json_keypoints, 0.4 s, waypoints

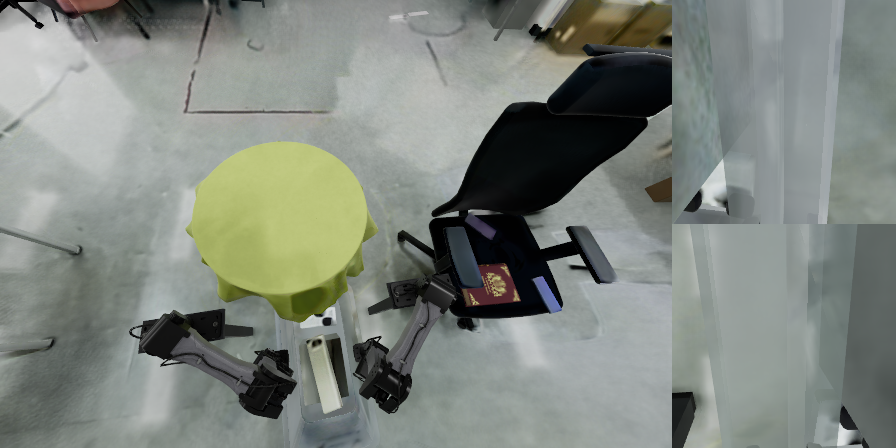R -172 -199 262, -3 11 -99, -1 99 11, 22. L -144 153 260, -4 -17 -99, 0 99 -17, 23. Camera -66 -1 1473, 40 -14 -90, -16 -98 8
{"right": {"points": [-169.2, -211.9, 381.6, -172.2, -219.9, 260.0, -172.5, -177.8, 264.6]}, "left": {"points": [-139.1, 172.8, 378.7, -143.7, 173.8, 256.9, -143.5, 131.8, 264.0]}}

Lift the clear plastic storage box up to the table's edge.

{"right": {"points": [-179.6, -206.1, 397.1, -190.2, -201.9, 277.2, -190.4, -182.0, 279.6]}, "left": {"points": [-153.7, 159.6, 397.5, -163.2, 150.4, 277.8, -163.0, 130.7, 281.0]}}
